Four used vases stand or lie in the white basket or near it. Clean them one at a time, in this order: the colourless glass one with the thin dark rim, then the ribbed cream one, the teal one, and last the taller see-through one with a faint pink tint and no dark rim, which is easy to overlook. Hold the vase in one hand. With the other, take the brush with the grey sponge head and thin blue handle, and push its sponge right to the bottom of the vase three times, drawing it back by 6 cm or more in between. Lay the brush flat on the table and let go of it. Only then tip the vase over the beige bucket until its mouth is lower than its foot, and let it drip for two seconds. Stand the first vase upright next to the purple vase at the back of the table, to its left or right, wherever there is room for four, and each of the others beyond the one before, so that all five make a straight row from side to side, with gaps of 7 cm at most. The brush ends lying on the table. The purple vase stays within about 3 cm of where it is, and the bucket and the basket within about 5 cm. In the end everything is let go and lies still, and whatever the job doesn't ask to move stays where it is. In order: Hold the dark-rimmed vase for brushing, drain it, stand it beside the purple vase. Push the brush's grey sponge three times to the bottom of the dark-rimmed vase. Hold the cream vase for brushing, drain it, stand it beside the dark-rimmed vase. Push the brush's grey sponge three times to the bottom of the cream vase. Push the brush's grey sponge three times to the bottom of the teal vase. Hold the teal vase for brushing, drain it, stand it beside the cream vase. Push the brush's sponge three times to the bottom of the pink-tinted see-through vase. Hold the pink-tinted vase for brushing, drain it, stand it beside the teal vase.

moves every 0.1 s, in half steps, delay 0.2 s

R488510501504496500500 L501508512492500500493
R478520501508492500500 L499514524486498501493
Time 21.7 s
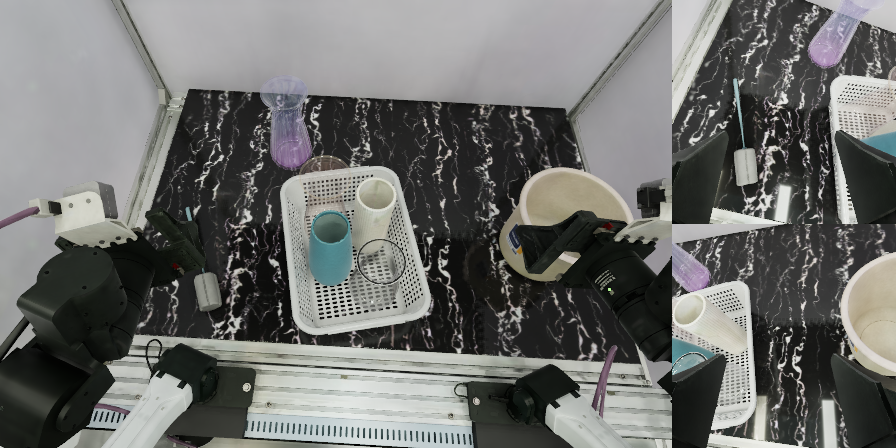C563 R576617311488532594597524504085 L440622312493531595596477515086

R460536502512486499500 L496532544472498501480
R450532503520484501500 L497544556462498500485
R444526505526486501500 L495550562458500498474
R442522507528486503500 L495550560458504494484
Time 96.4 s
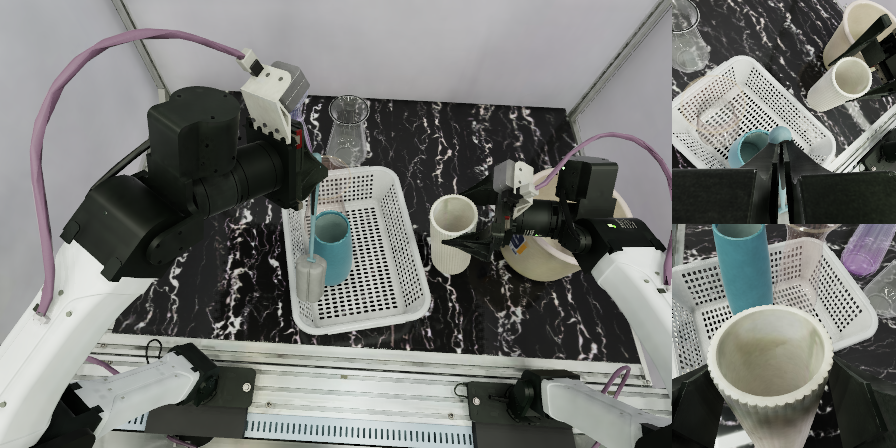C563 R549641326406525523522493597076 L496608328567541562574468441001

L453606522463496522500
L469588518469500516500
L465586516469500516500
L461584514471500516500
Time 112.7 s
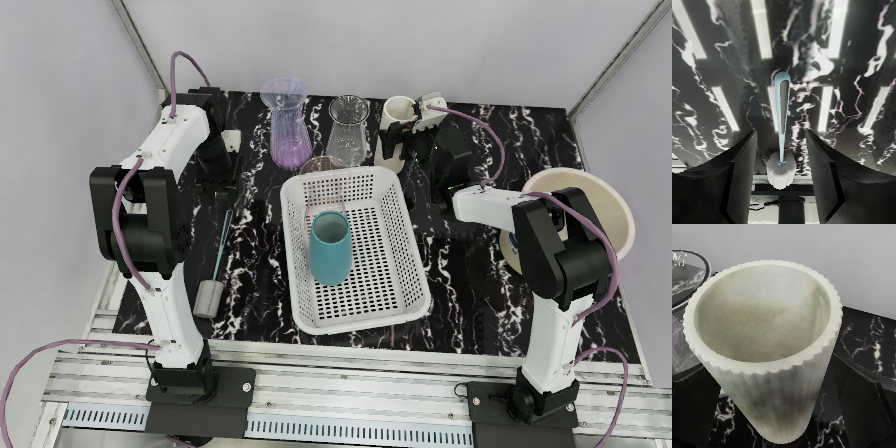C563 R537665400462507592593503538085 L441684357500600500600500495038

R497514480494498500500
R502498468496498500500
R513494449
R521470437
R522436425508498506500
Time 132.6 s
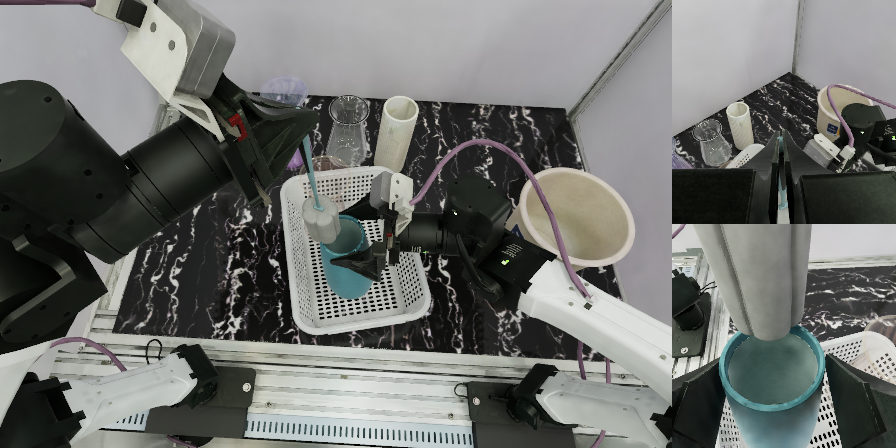C563 R501631312402515513512497599075 L497564315575495566565495425001

R496524500 L512470501505504490500
R496524500 L518454497509502484500
R498522500 L522440493515502479500
R498520500 L525436489517502477500
R498518500 L527438487519500477500
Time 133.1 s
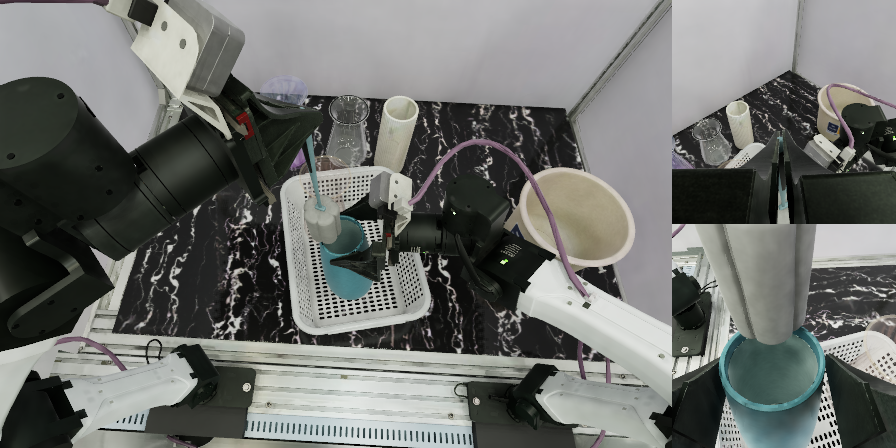C563 R501631312402515512512498599075 L498564314575494565565494424001

R498518500 L522450491517498479500
R498518500 L516462493515496481500
R498518500 L508484502511496485500
R498518500 L506498506507496490500
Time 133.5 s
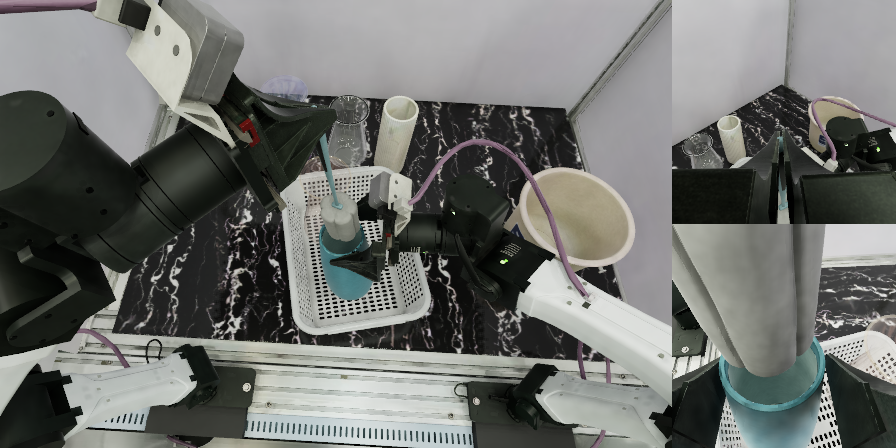C563 R501631312402515512512498599075 L501560311576487564563494423001

R498518502 L508512508506496492500
R498514502 L510516505506498494500
R500504502 L512508505506498492500
R500496502 L512502505506500492500
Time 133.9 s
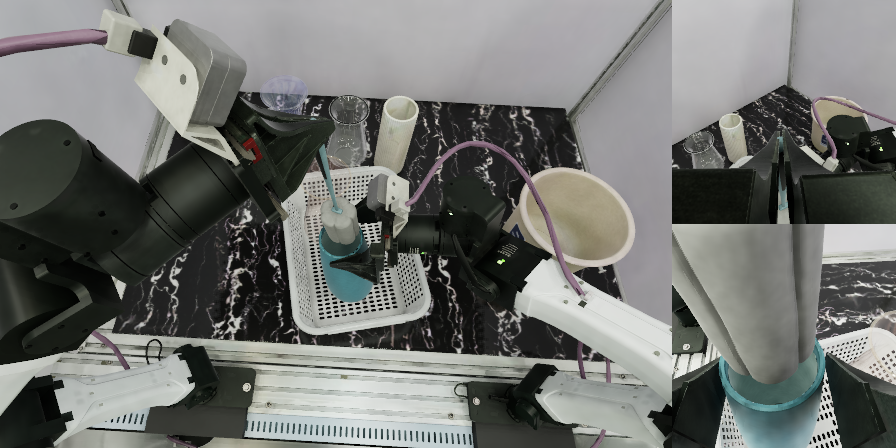C563 R501634312402517511511500599075 L500566311575488565565494424001

R500492502 L512494503508500492500
R500494502 L512496503508500492500
R500494502 L512492503508500492500
R500494502 L512490503506502494500
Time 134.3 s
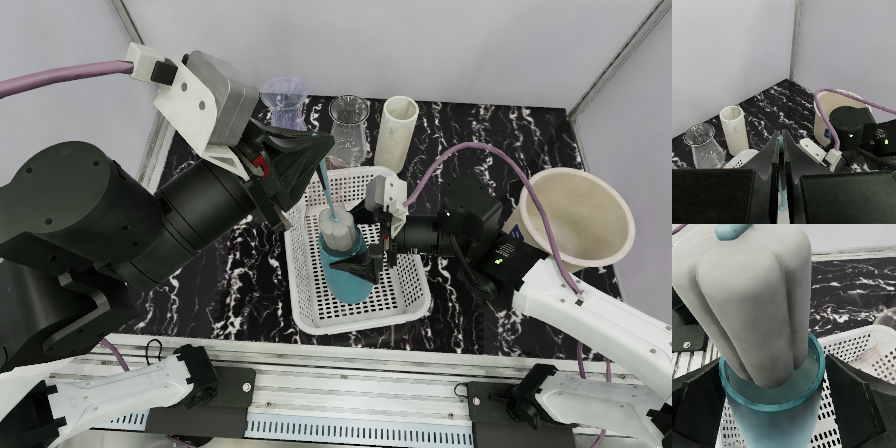C563 R501634312402517511511500599075 L500570312574489566566495425001

R500494502 L512488503504502496500
R500494502 L512492505
R500494502 L512498503502502500500
R500496502 L512498505
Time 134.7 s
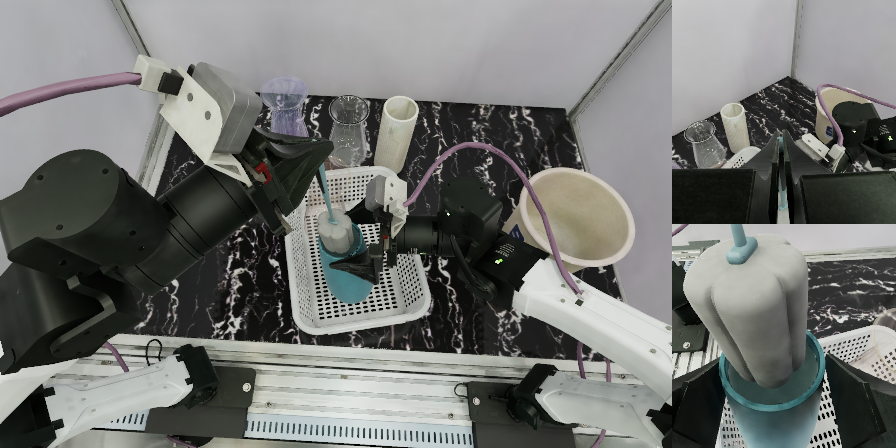C563 R501634312402517511511499599075 L500571312574490566566495425001

L512496505
L512494505
L512494505
L512494505
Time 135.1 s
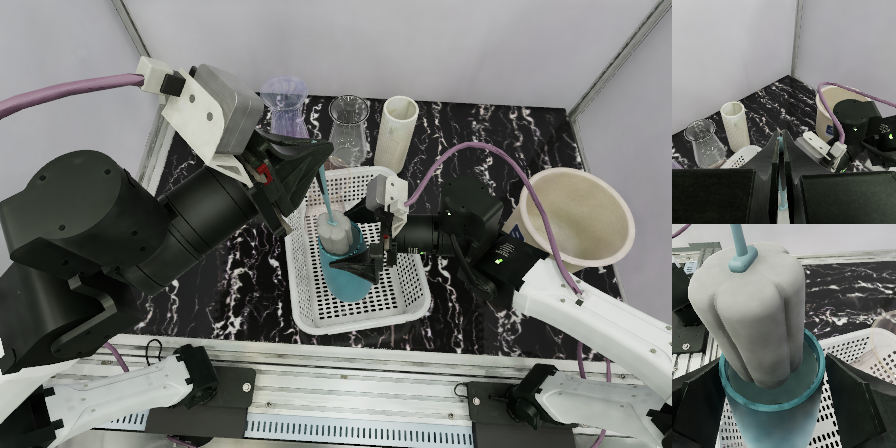C563 R501634312402516511511499599075 L500572312574490566566495425001

L512494505
L512494505
L512494505
L512494503
L510494503
L508492502
L506490502
L506490500
L506490500
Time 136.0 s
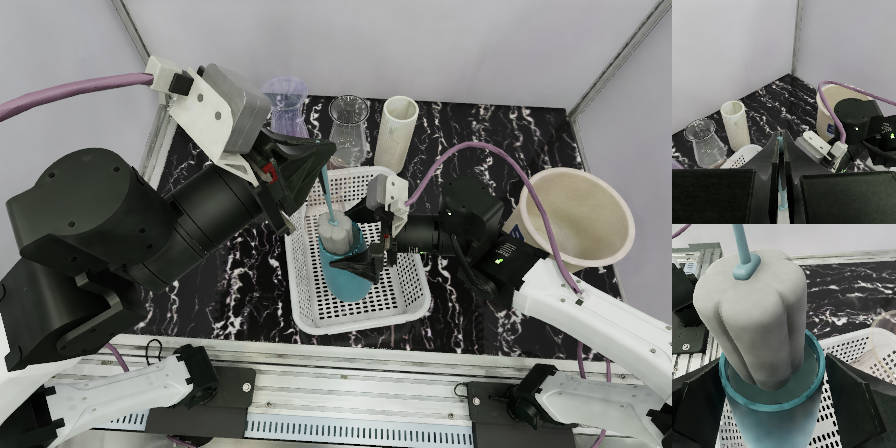C563 R501634312402516511511499599075 L501573312574491566566495425001

L506490500
L506490500
L506490502
L506490500
L504492500
L502492498
L502492498
L502494498
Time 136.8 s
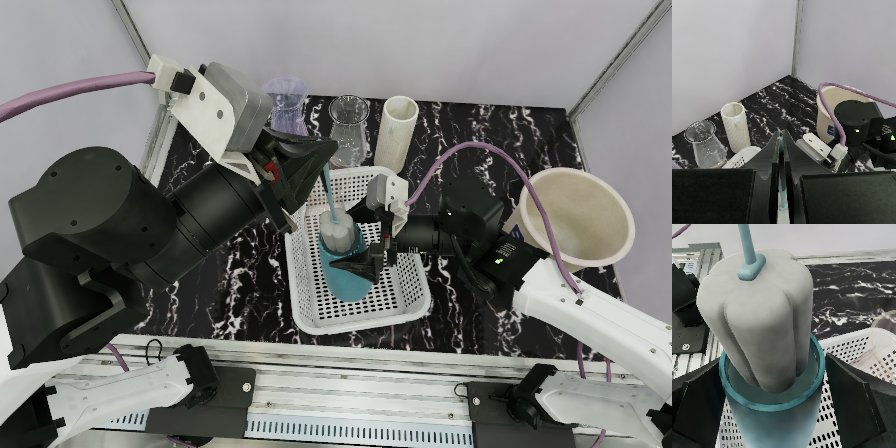C563 R501634312402516511511499599075 L501572313574490566566495425001

L502494498
L502492498
L502492498
L502494498
L502494498
L502494498
L502494498
L500516498
L496540498500498496500
L498570500
L500578498
L500572500502498494500
L504574502500498494500
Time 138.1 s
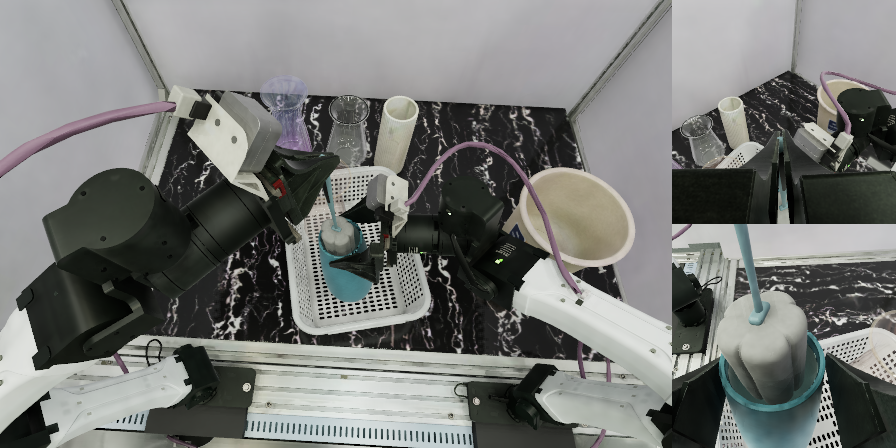C563 R501634312402516511511499599075 L501582313575491566566496425001

L504578504
L506580504
L504578504500496494500
L504572502502496492500
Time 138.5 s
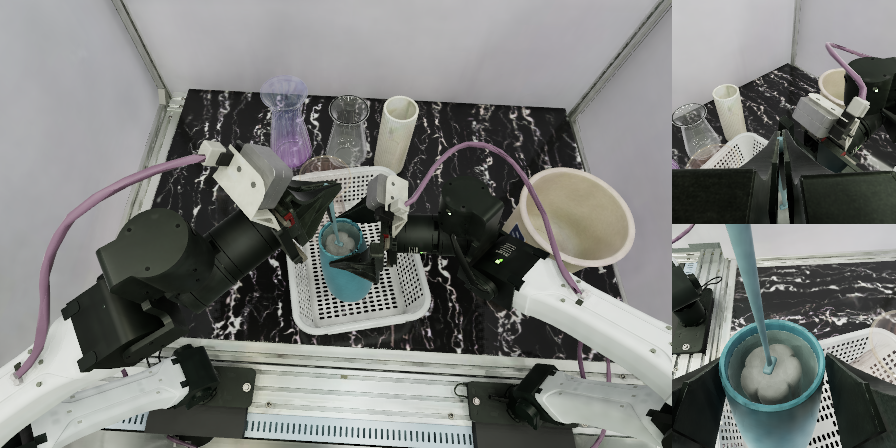C563 R501634312402516511511499599075 L503597313575492566565496425001

L504566502501498490500
L504564502501498488500
L504562502503498488500
L504550502503498488500
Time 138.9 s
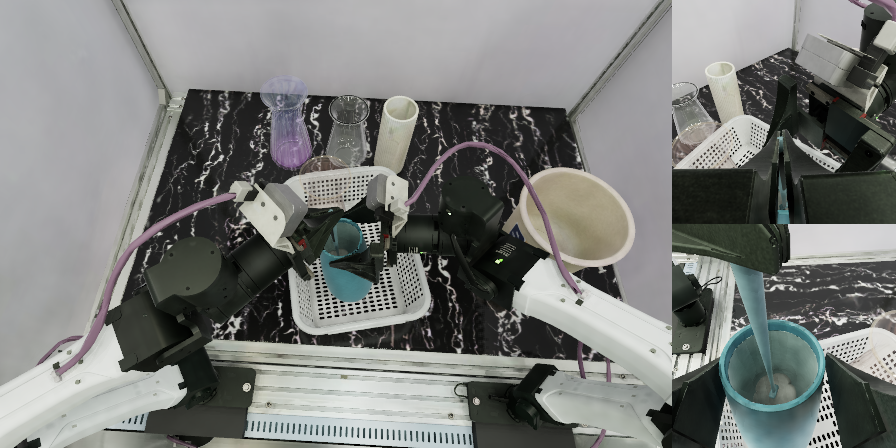C563 R501634312402516511511499599075 L504612314575493566566496425001

L506550502501498488500
L508552502501496490500
L508558504500496494500
R500496498 L508562504496496500500
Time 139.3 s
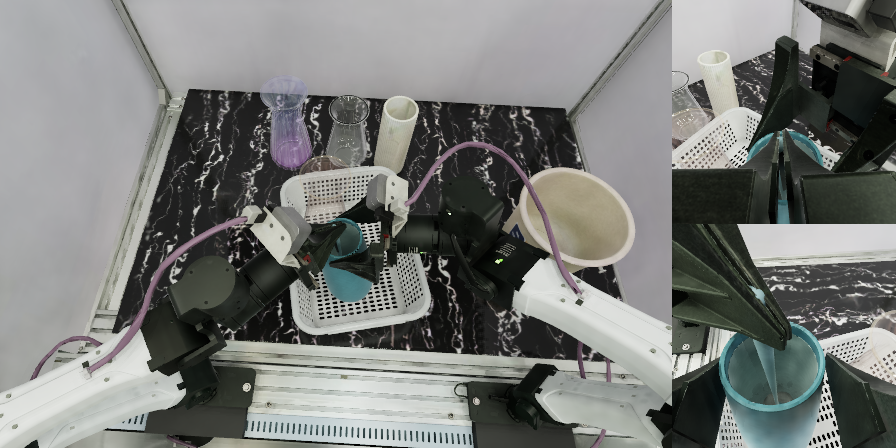C563 R501634312402516511511500599075 L505621314575489565565494424001

R498486498 L498522504494496504500
R498482498504498506490 L492484502492496506500
R498480498504498506490 L486444503493498510500
R498482496504498506490 L482410501491498510500
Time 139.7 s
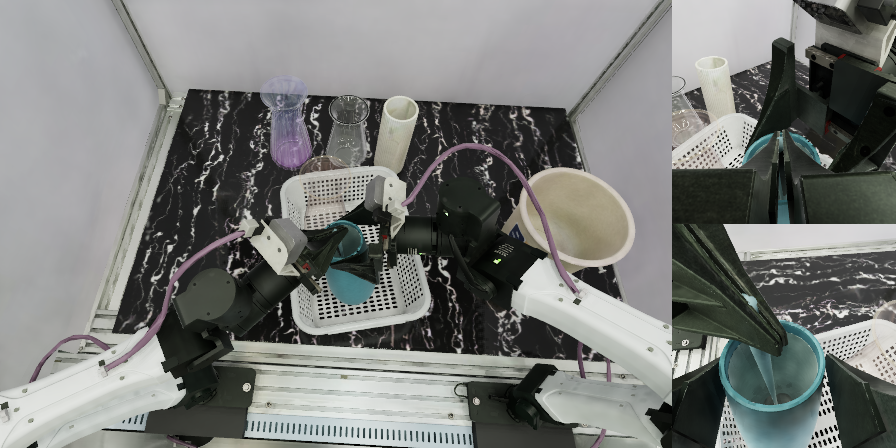C563 R501636312402518512512501599075 L506623314574484565565493424001

R498486496504498504490 L482386501492498508500
R500488496 L482386503491498510500
R500490494 L486420503489500513500
R500492494 L488446501487500515500
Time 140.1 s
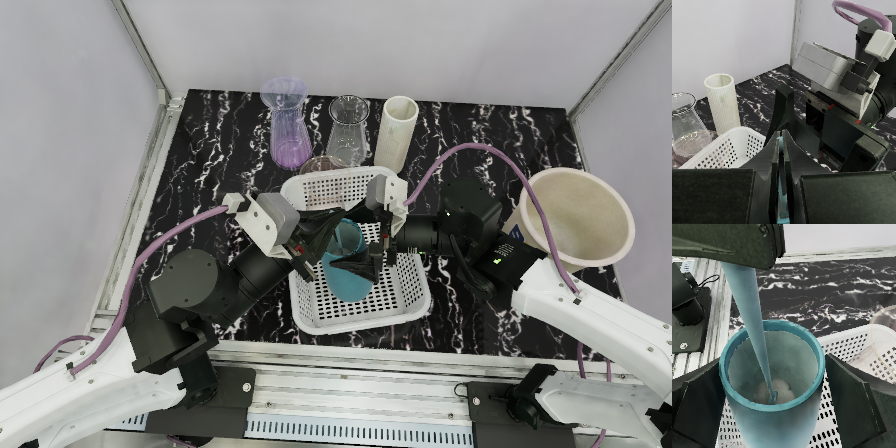C563 R501635313402516512512500599075 L503602313573483566566493425001

R500492494 L494514498489500511500
R500490494 L500558496492500506500
R500492494 L504592496494500502500
R500492494 L506602498
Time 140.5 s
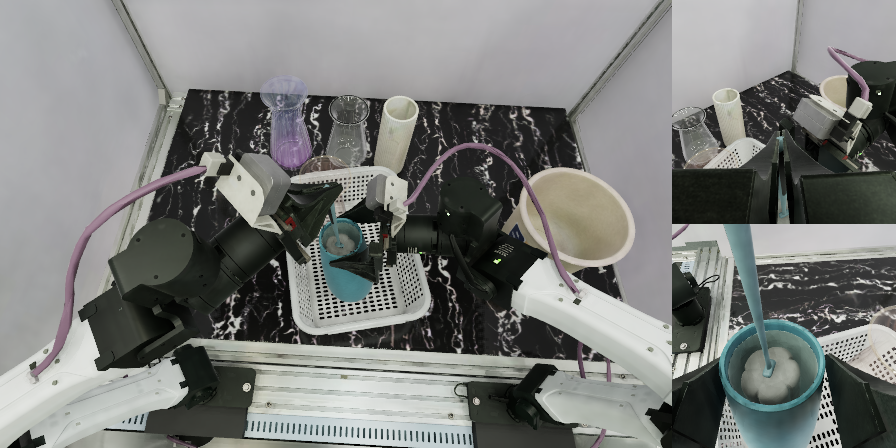C563 R501635313402516512512500599075 L503597314574487566566494425001

R500492496 L508592500
R500492496 L510586499
R500492496 L510582499
R500492498 L506558500
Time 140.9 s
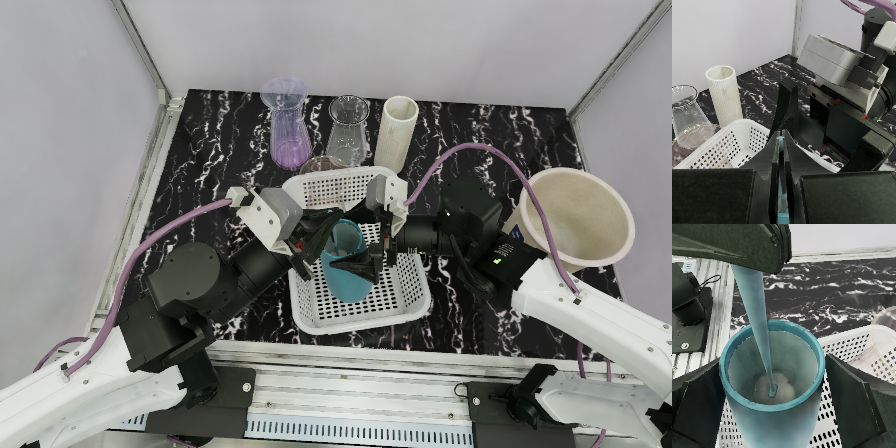C563 R501635312402516511511500599075 L504614314575491566566494425001

R500492498 L504550500502498496500
R500492496 L504554504
R500492498 L504550504
R500490496 L504548504494496504500
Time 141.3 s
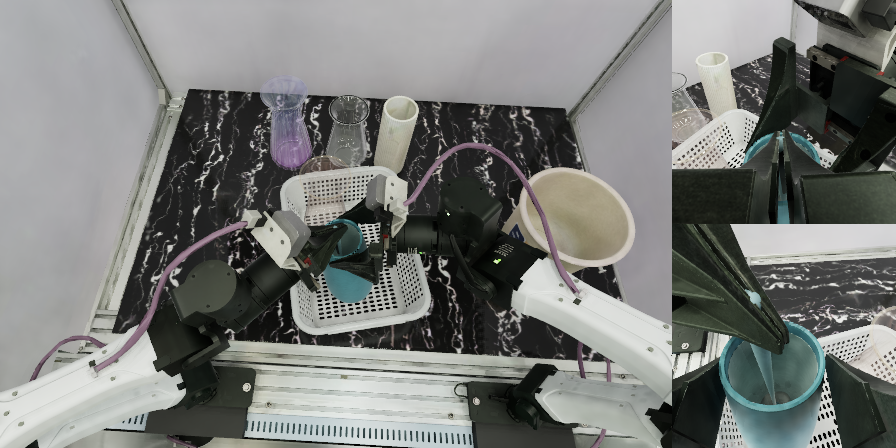C563 R501635312402517511512500599075 L506622314575487565565494424001

R498484496 L494498502494496508500
R498484496504498504490 L488460501492496508500
R498484496504498504490 L484422503491498510500
R498484496 L486396503491498512500
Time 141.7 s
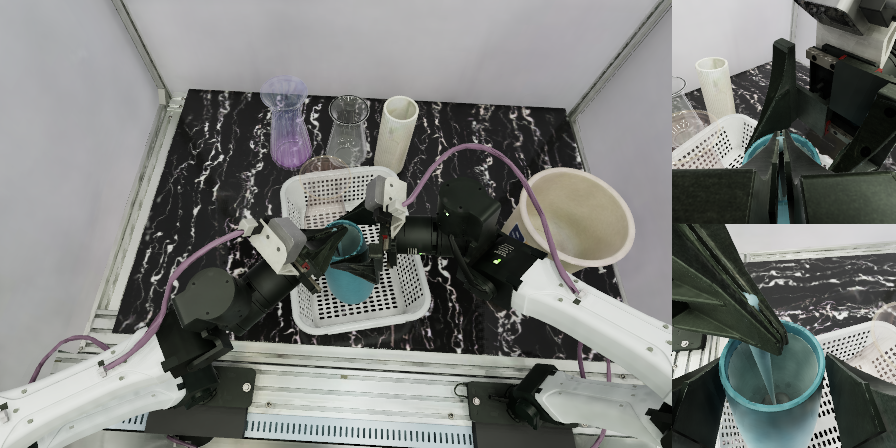C563 R501636312402517512512500599075 L506622314574485565565493424001

R500486496 L482386501491498510500
R500488496 L482398501489498513500
R500488496 L486446501489500515500
R500488496 L490484501489500515500
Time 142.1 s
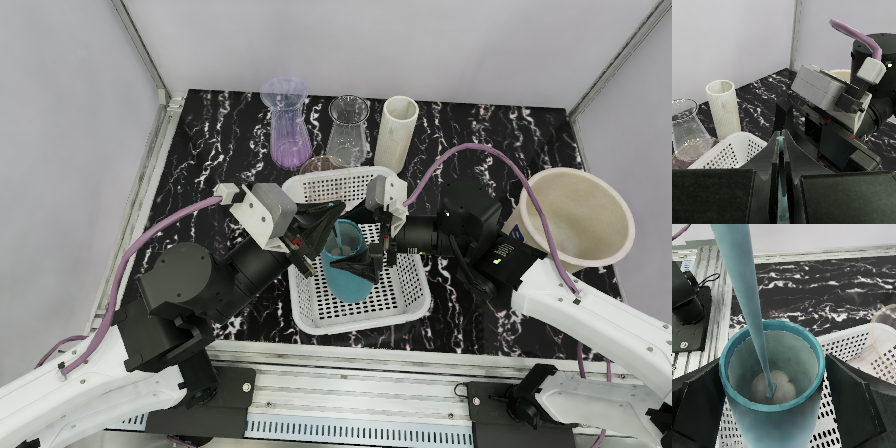C563 R501635312402517512512500599075 L504602314574484566566493425001

R500488496 L498546498491500510500
R500488496 L502584498492500506500
R500488496 L502586498
R500488496 L504592498
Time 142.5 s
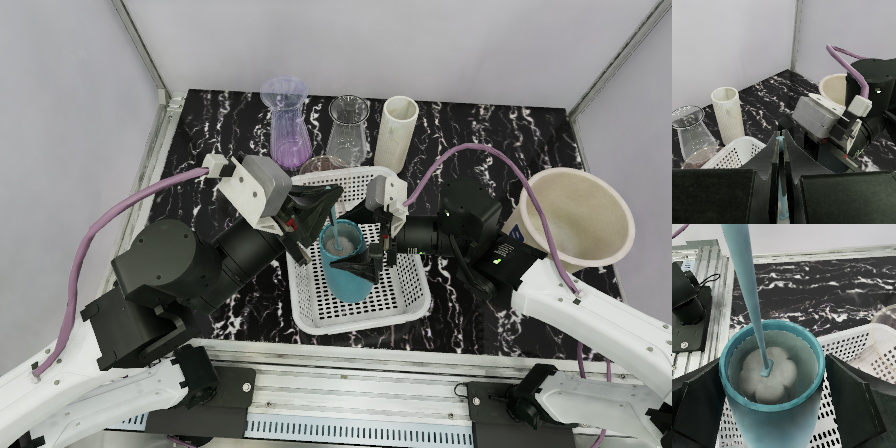C563 R501635312402517511512500599075 L503598314574487566566494425001

R500488498 L506582500
R500488500 L508578498
R500490500 L508578500
R500490500 L508574500502498494500
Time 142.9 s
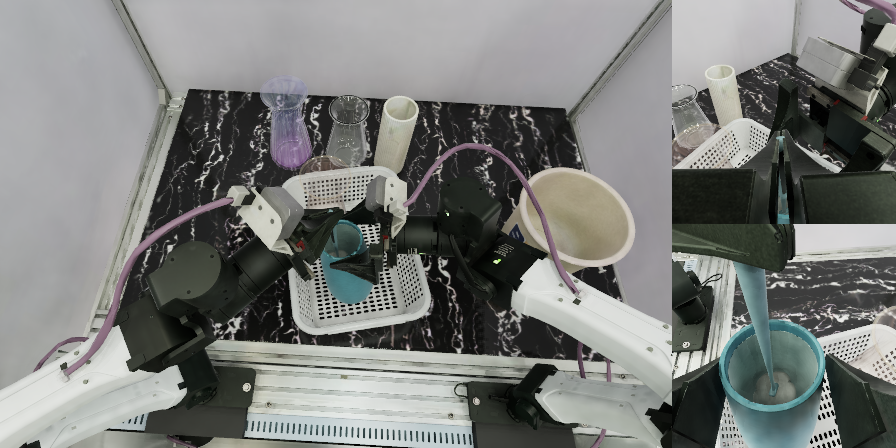C563 R501635312402517511511500599075 L504614314575491566565495425001

R500490500 L504552500502496494500
R500490500 L504546502
R500488500 L504552506496494502500
R498486500 L504550506496496504500
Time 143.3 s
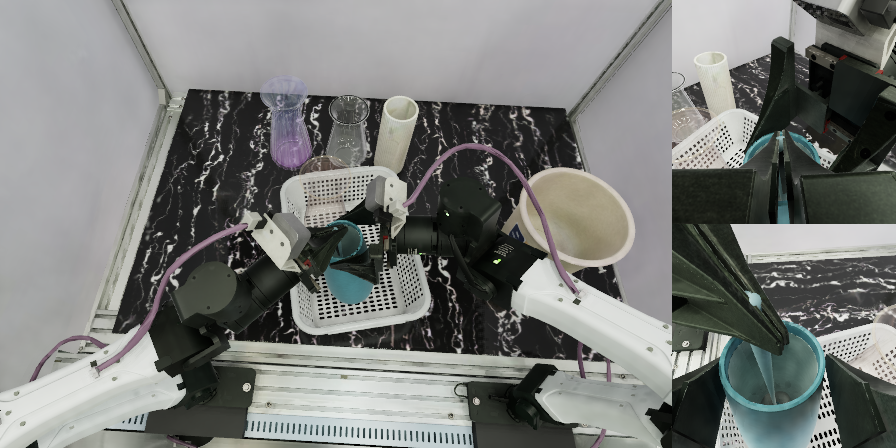C563 R501636312402517511511500599075 L506622313575487565565494424001

R498486498 L500528504494496508500
R498484498 L498512504493498510500
R498484498 L494498502493498512500
R498484500 L492482500493498510500
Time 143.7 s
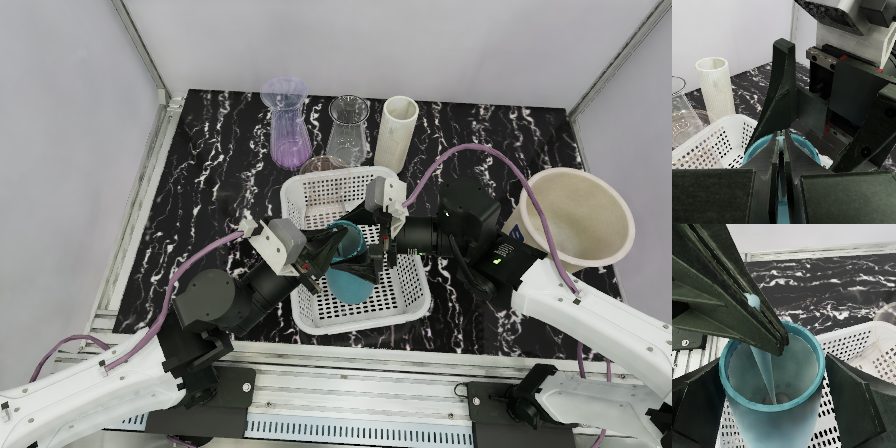C563 R501636312402518511511500599075 L506623314574483565565493424001

R498484498 L498490500495500510500
R498486498 L504504502494500508500
R500488498 L506510502496500506500
R500490498 L504508502
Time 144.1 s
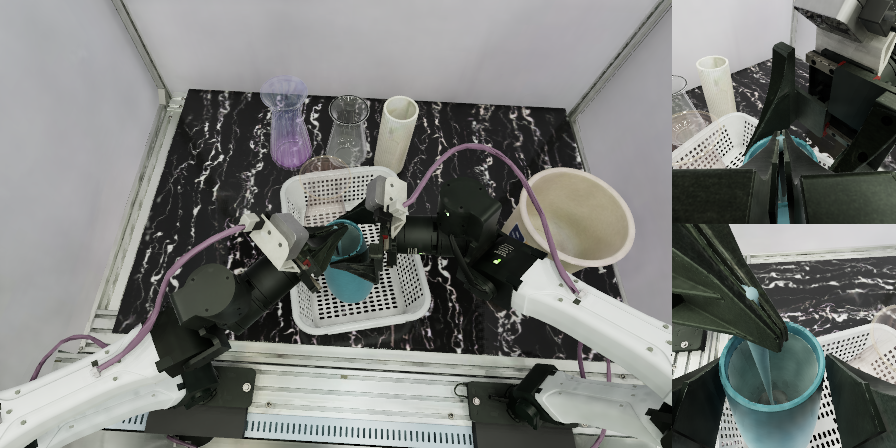C563 R501635312402517511511500599075 L506621314574486565565493424001

R500490498 L502504500
R500490498
R500490498
R500490498 L502504500
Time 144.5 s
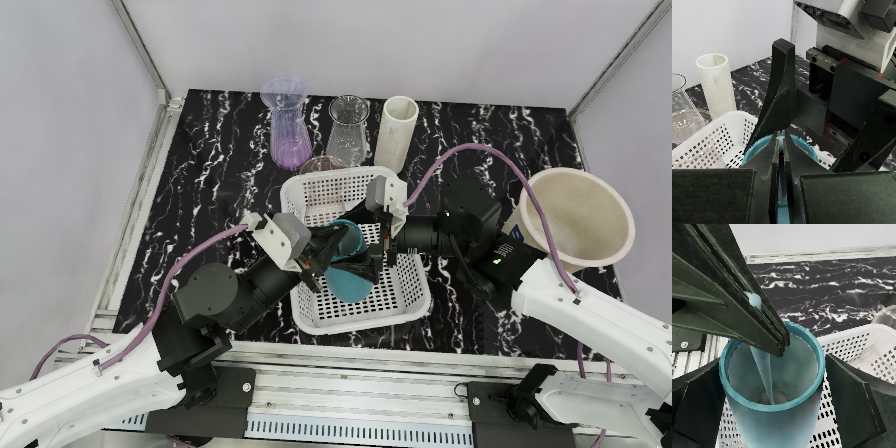C563 R501635312402517511511500599075 L506622314575487565565493424001

R500490498
R500490498
R500490498
R500490498
R498492498
R498494498 L500506502
R498496500 L500506502
R498496500 L500506500
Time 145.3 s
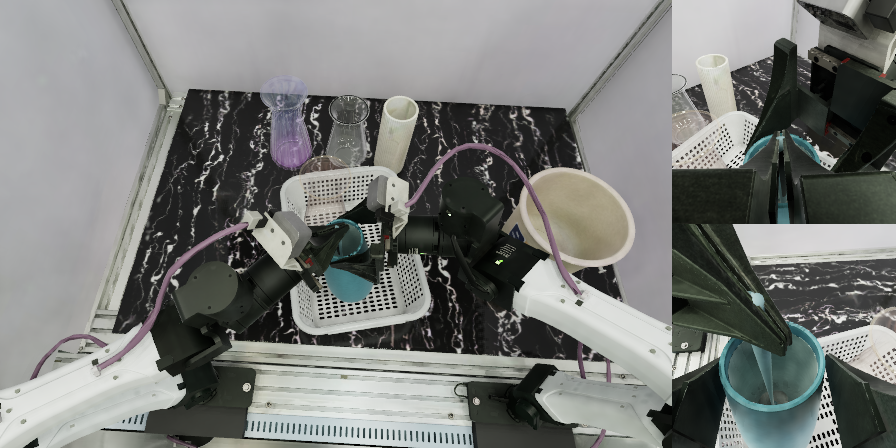C563 R501635312402516511511499599075 L506621314575488565565494424001

R498496500 L500504500
R498496500
R498496500 L500504500
R498496500 L500504500
R498496500
R498496500 L498504500
R498496500
R498496500 L494478500
R498496500 L488456501
L486428501498500504500
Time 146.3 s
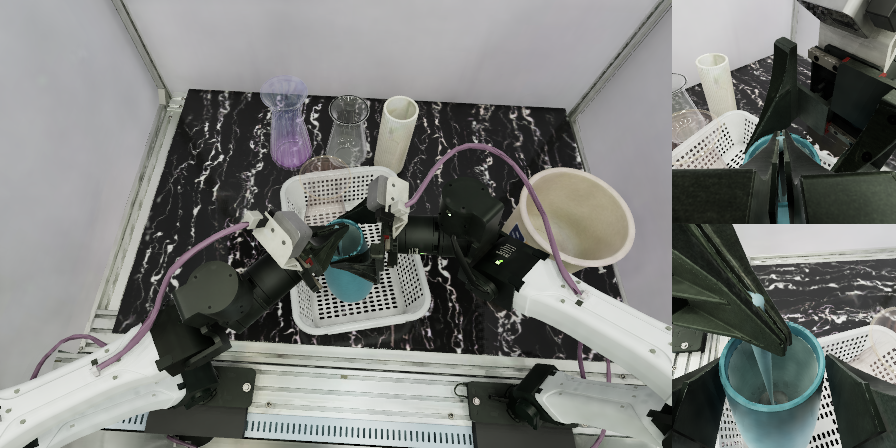C563 R501634312402516511511499599075 L506621314575488566565494425001

L486412501
R500510500 L488420501498500502500
R502514502 L488426499
R502514502 L488430499
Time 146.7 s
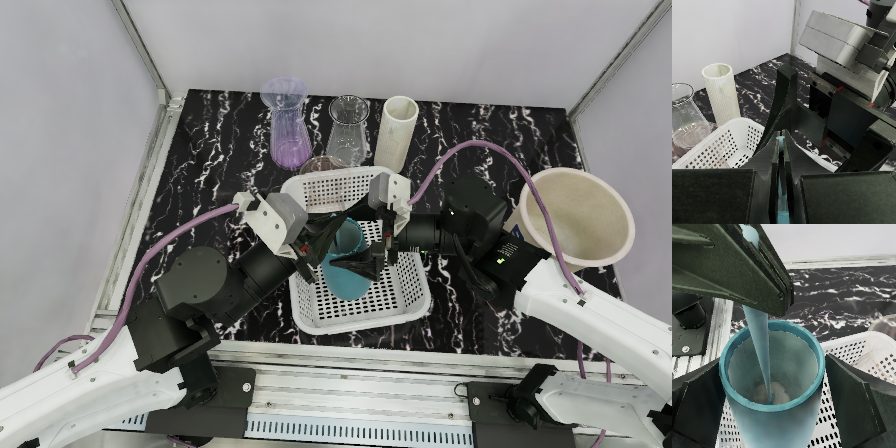C563 R501632312402514511511498599075 L505608314574489566566494425001

R502512502 L486422499
R502514502 L484410497
R502514502 L482410497498502498500
R502514504 L484416497
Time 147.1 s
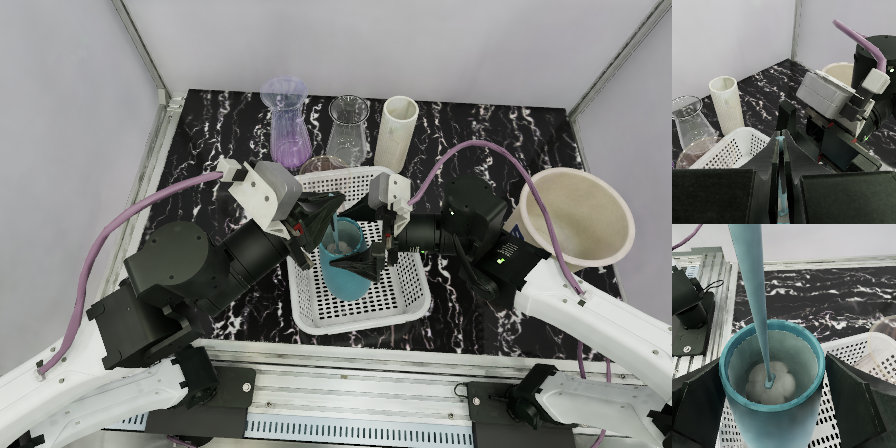C563 R501632312402514510510499599075 L503595314575490566566495425001

R502516502 L482416497
R502518502496504496490 L482412495
R502518502496504496490 L480416495
R502518504496504496490 L480416497
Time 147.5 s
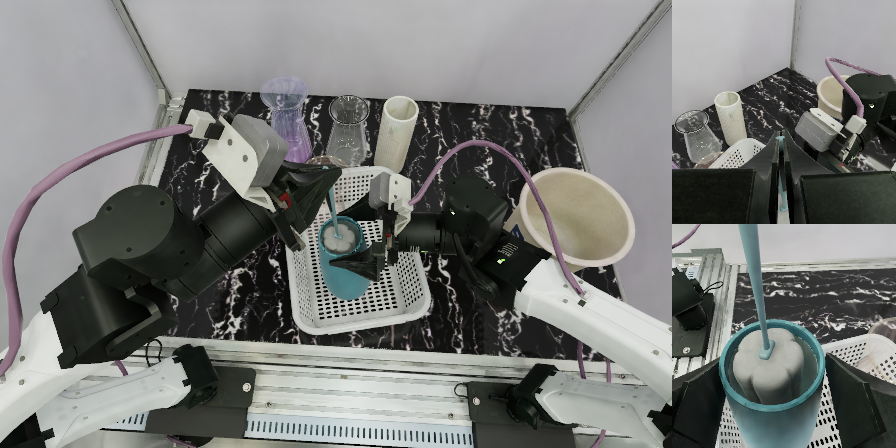C563 R501632312401514510510498599075 L502581313575491565565495424001

R502518504496504496490 L482420499494500500500
R502518506496504496490 L484436501
R502518504496504496490 L470462506490496505500
R504518504496504496490 L458490508485494511500
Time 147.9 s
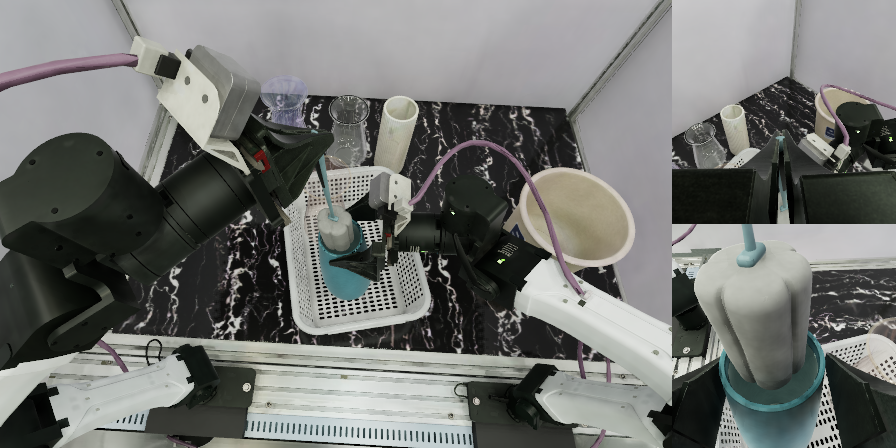C563 R501632312401514510510498599075 L499568313575490566565495425001

R502518504496504496490 L447524517475490515500
R502518504496504496490 L443550519471490518500
R502518504496504496490 L453566514469492516500
R502518504496504496490 L465582514467494516500
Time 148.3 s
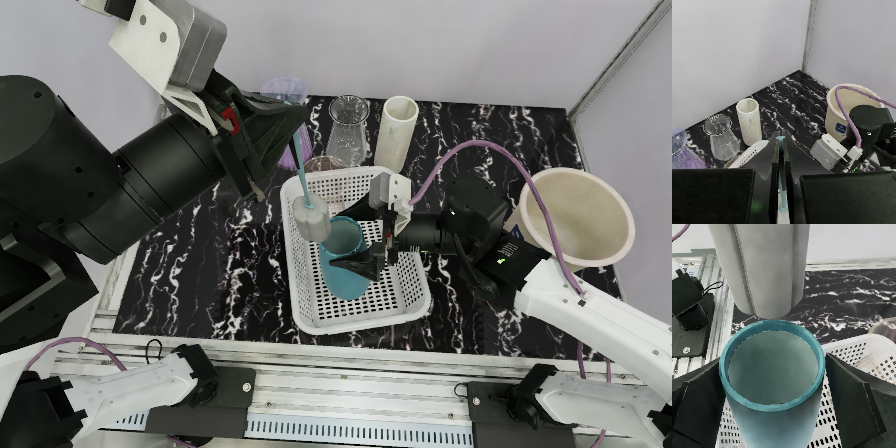C563 R501632312401514510510498599075 L491565317570500572571495430001

R502518504496504496490 L474580509467496512500
R502518504496504496490 L475584515468496510500
R502518504 L485568513474496505500
R502518502 L485576517472496507500
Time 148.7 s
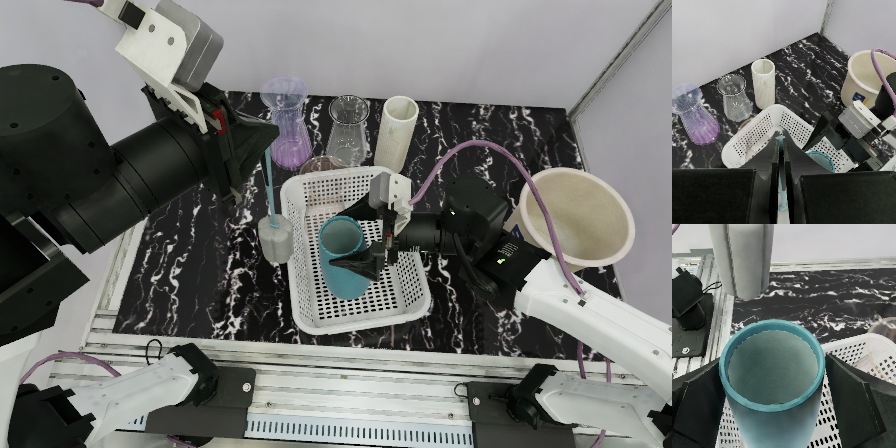C563 R501632312402514511511498599075 L484576319565517574576492435001

R502516500 L481574517472496505500
R502516500 L471582525470492508500
R502516498 L479572521474494505500
R512506499498502500490 L483574519474496507500
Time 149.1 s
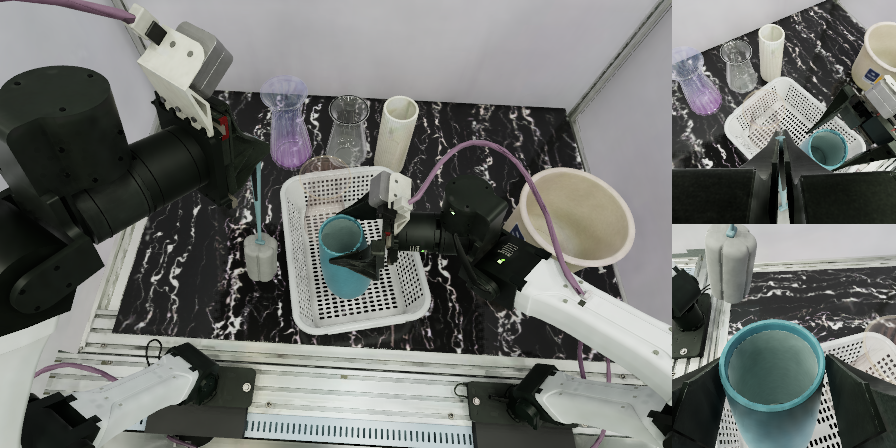C563 R501632313402514512512498599075 L480587323560531574580489441001

R520496501498504504490 L481576521474496507500
R530486502498506508490 L473588527472494509500
R526488503498506508490 L481570523478496507500
R535482510499508510490 L483570521478498507500
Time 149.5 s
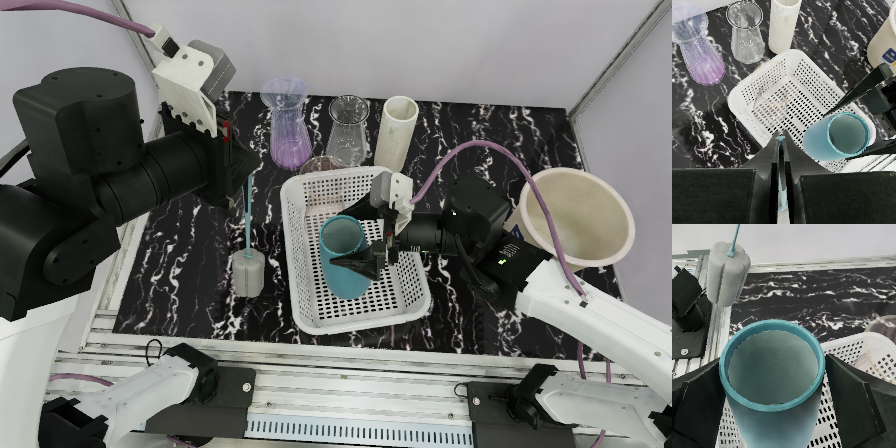C563 R502631312402513513513499599075 L476598326554544572583485447001

R539480514497510510490 L481570523476498507500
R547480518493512512490 L473582527474494507500
R553478517493514512490 L469594530468494510500
R553478517493512512490 L469596528468494510500
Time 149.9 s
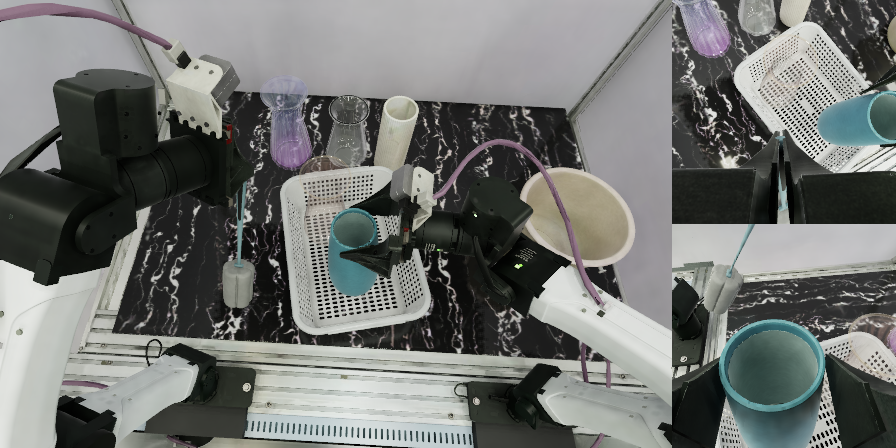C563 R506627314402508518518499598075 L472607328550553568585483451001

R551478515493512512490 L467590526470494510500
R551482515491512510490 L465590526471494512500
R553488515491512510490 L461590526471494514500
R553490515489512511490 L459592528471492514500
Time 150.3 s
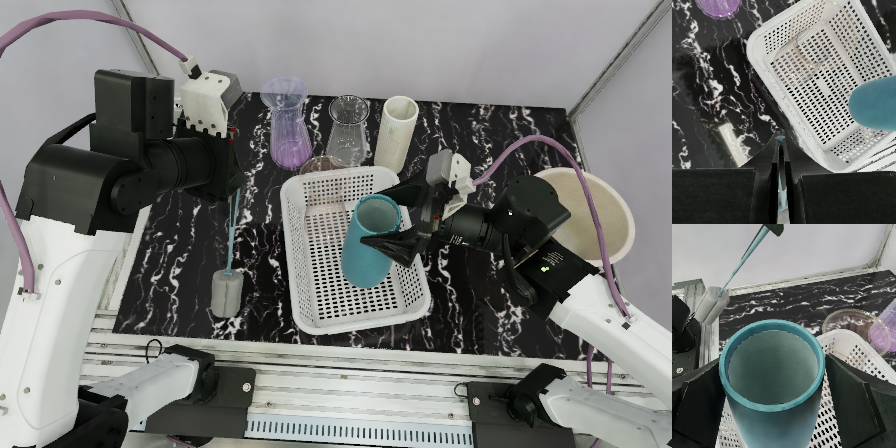C563 R515620318404502528528503596075 L466621333541568560589482459001

R539500510490508506490 L469568518478494509500
R539504512488508505490 L467570516479492511500
R541508512486510505490 L461572518477492511500
R551510515484512505490 L453586522473490515500
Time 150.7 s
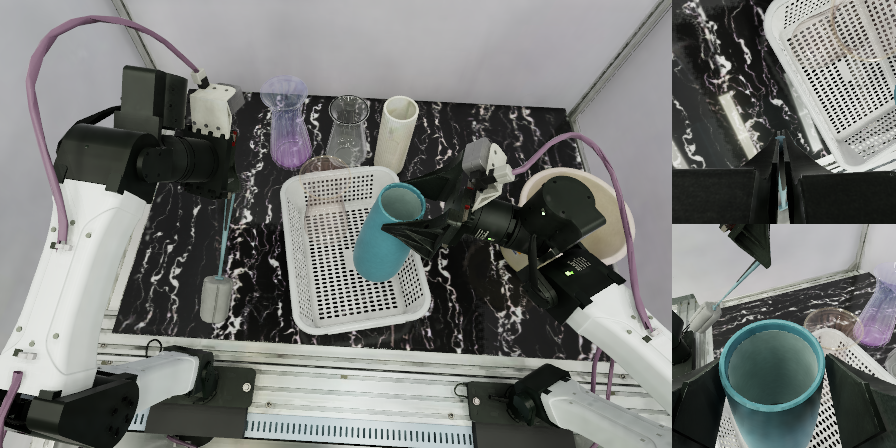C563 R522617320406497534534506594075 L462632337536578552592482464001

R557510519484516505490 L449600525469488516500
R559510521482516507490 L451602521467488518500
R557514521480516505490 L451596517469490516500
R557516521480516507490 L451592521471488516500
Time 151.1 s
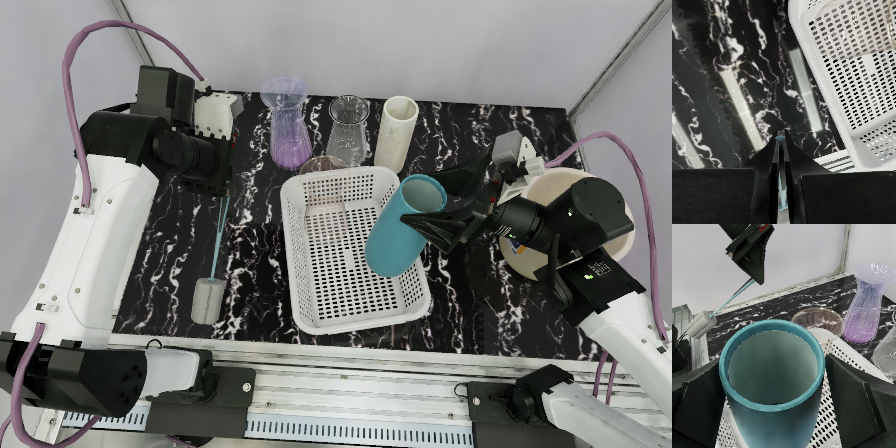C563 R531613322409494541541509591075 L456644341528587541594484471001

R555514521482516507490 L451594523473488515500
R557514521482516509490 L451596523473488515500
R557516523482516509490 L454592532477486515500
R561516525483518511490 L454588542481484515500
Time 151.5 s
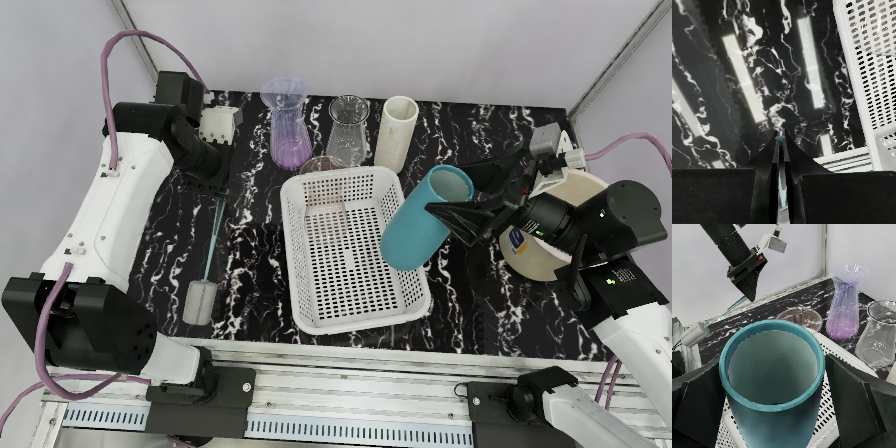C563 R540610324413492549548514587075 L450656345520594528597487478001

R557518525483516511490 L456580548485484515500
R557518525483516511490 L458578544485484515500
R555520523481516511490 L460576540485482515500
R557522523481516513490 L462578532483480515500
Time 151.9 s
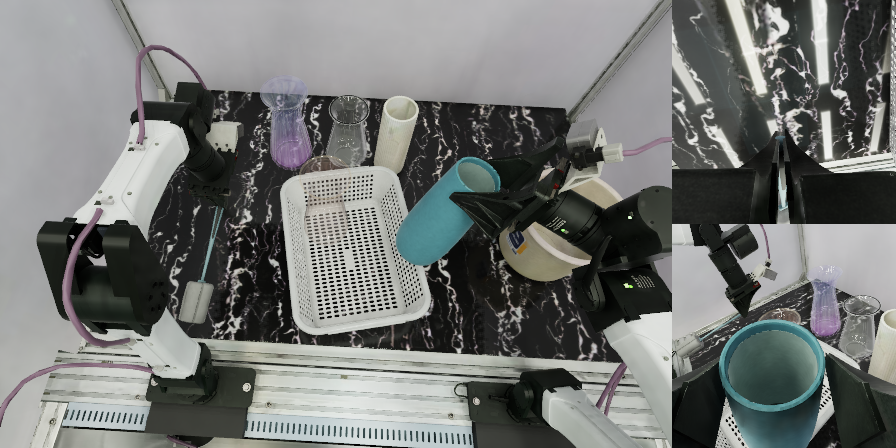C563 R549609327419489558555518581075 L445671349512598515598491484001

R541524520481512511490 L471558521489482513500
R545526522481514513490 L473562515489482513500
R551528523479516515490 L473564515489484513500
R555530525479516517490 L475566515487484513500
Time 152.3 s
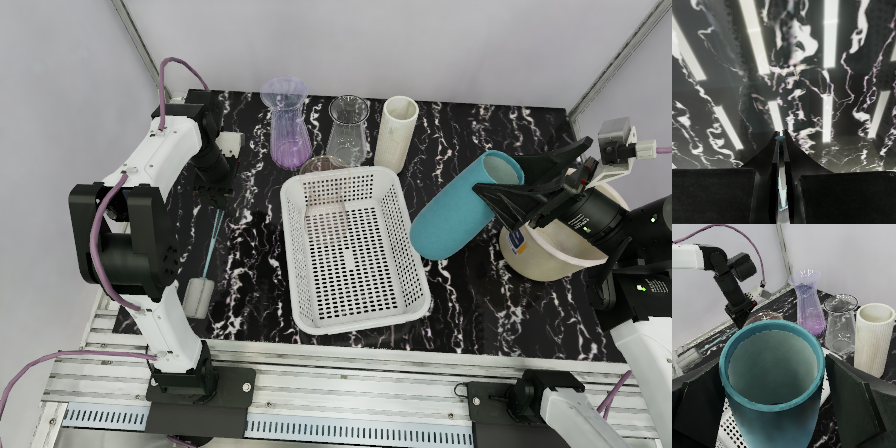C563 R556608329424487564560522577075 L442682352506600506599495488001

R568534533477520519490 L478578499485486511500
R572536536473522523490 L481578483486486509500
R580542540469524530490 L485560483492488504500
R585550548466526534490 L487554481494490504500
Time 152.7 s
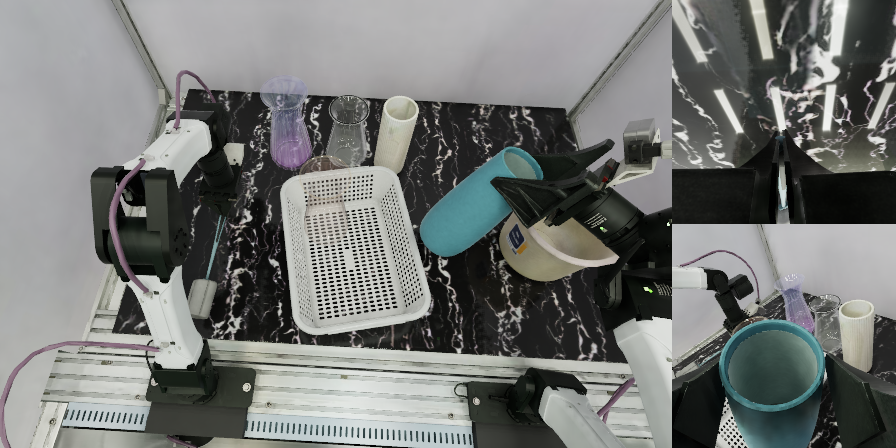C563 R565608331431485571566528570075 L440693354501600499600499491001

R585554548466526538490 L487538487496490502538
R585554548468528540490 L488526491498490502538
R582550544470528542490 L490518491498490502531
R584544542472530543490 L489516489496490502500
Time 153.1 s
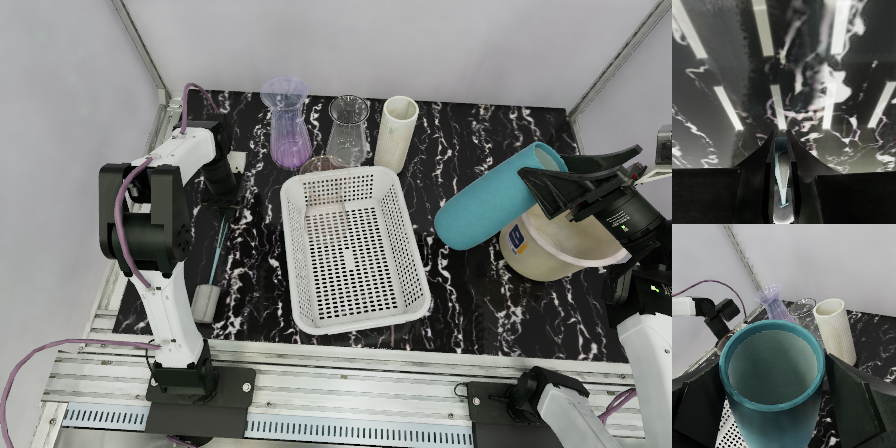C563 R577610335442483579570540560075 L440698353500600498600499492036

R582544540472530545490 L490492491496490502500
R582546540472532549490 L490468493498492502500
R582550538471532554490 L490448495498492502500
R582554538469534558490 L492430498502492502500
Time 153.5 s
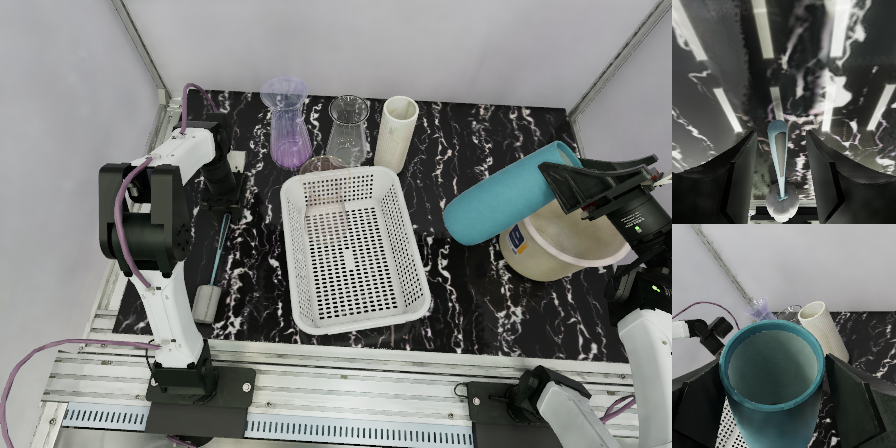C563 R584611337450481584570549553075 L440698354500600498600499492038

R586556538469536562490 L494424496500492502500
R588558538467536566490 L496424494496490502500
R588564536466538572490 L496432494494490502500
R586570534464538574490 L498444494494490502500
